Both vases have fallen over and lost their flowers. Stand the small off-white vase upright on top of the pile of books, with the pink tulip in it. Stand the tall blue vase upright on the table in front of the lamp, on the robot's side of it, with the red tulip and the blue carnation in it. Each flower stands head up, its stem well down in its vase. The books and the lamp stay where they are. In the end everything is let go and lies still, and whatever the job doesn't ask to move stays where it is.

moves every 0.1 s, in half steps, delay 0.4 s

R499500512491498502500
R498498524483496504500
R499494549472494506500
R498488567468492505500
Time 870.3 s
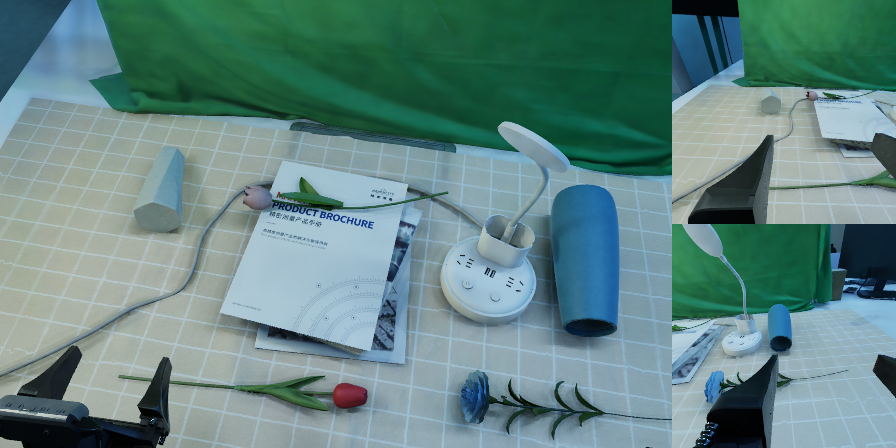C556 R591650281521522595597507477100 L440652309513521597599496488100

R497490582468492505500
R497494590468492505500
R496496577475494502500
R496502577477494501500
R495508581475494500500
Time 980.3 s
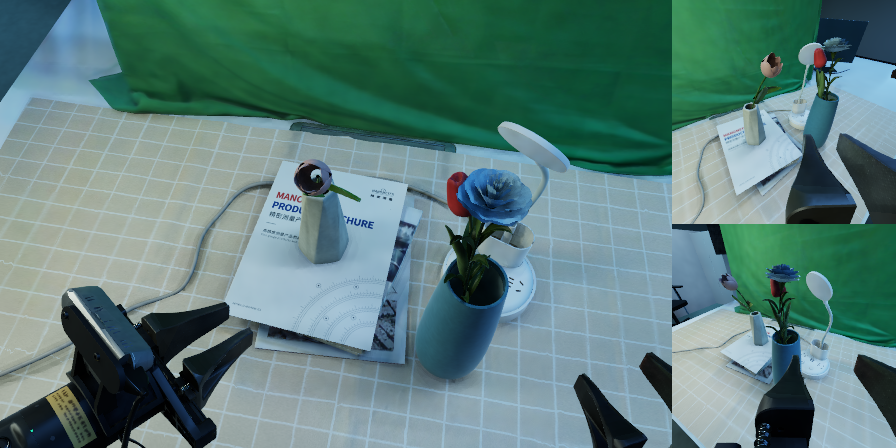C556 R560618294470526592595504530059 L477619305571525566569495428028

R507488496
R507488496
R507492497
R504496499
hold
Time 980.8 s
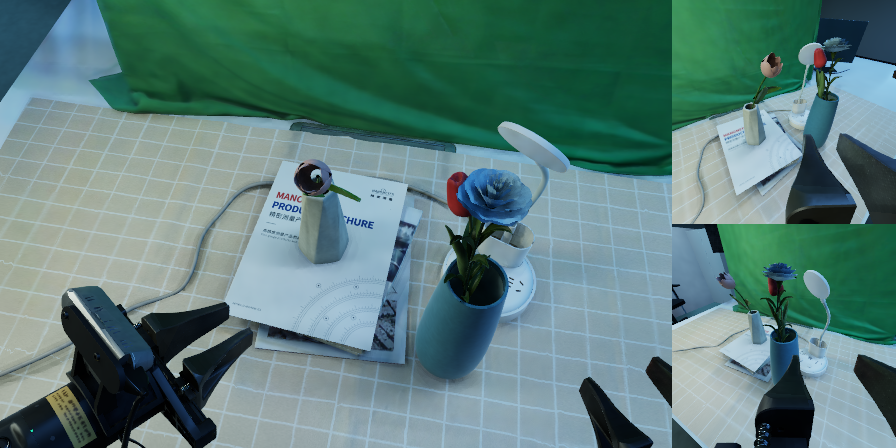C556 R561618293471527592596504529059 L477619305571525566569495428028

hold
hold
hold
hold
hold
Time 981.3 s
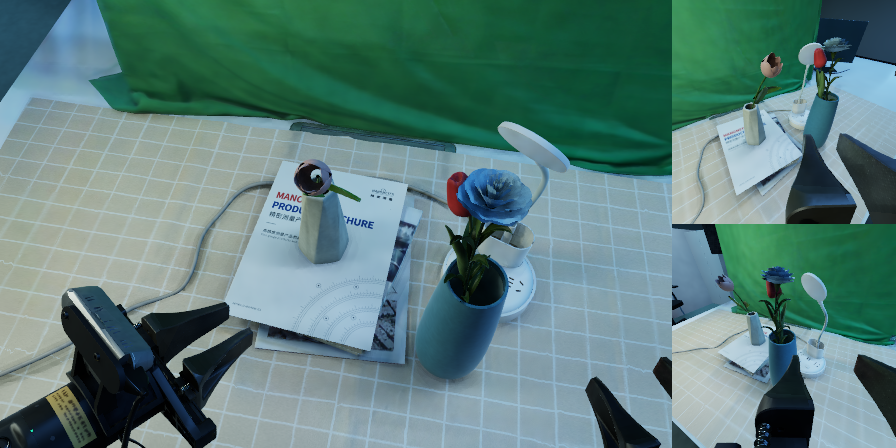C556 R562617293472527592596504528059 L477619305571525566569495428029

hold
hold
hold
hold
hold
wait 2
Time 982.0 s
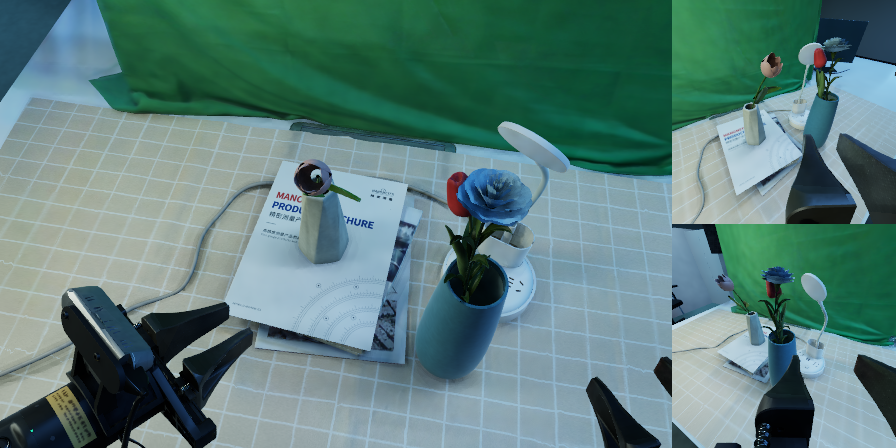C556 R562617293473527592596503528059 L477619305571525566569495428029

done
